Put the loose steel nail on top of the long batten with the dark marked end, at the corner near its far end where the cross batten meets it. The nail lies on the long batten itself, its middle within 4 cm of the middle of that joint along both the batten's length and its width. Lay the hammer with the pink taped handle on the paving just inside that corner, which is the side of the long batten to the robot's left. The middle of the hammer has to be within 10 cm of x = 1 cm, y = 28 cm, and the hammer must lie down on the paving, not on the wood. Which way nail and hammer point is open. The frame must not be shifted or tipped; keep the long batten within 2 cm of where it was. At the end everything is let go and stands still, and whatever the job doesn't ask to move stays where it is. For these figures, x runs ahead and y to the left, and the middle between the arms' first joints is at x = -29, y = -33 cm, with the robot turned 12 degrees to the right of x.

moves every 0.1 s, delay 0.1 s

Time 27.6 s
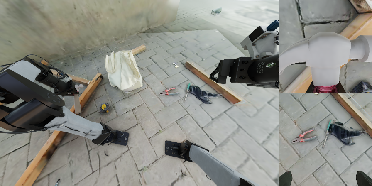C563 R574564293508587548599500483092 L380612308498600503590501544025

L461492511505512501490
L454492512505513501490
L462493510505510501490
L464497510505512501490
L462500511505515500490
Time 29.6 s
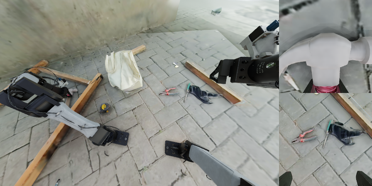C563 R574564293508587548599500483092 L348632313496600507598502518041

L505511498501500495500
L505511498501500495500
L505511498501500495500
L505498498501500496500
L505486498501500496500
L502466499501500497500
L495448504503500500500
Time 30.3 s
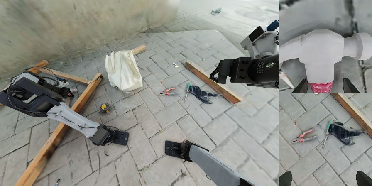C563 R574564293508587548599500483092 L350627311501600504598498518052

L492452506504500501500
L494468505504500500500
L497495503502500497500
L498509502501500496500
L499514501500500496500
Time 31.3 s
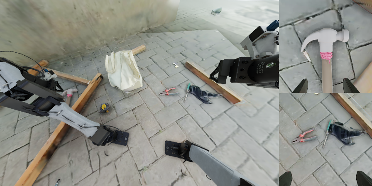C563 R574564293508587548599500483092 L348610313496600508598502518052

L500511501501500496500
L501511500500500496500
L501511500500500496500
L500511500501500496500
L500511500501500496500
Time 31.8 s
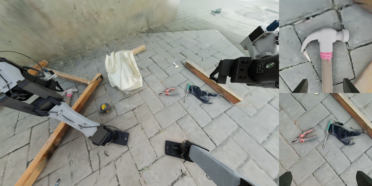C563 R574564293508587548599500483092 L348610313496600508598502518052

L501511500500500496500
L501511500500500496500
L500511500501500496500
L500511500501500496500
L501511500500500496500
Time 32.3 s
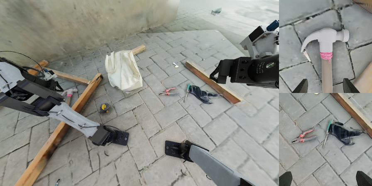C563 R574564293508587548599500483092 L348610313496600508598502518052

L501511500500500496500
L500511500501500496500
L500511500501500496500
L501511500500500496500
L501511500500500496500
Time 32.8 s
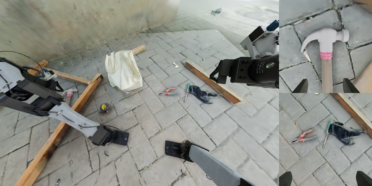C563 R574564293508587548599500483092 L348610313496600508598502518052

L500511500501500496500
L500511500501500496500
L501511500500500496500
L501511500500500496500
L500511500501500496500
L500511500501500496500
L501511500500500496500
L501511500500500496500
L500511500501500496500
L500511500501500496500
L501511500500500496500
L501511500500500496500
done
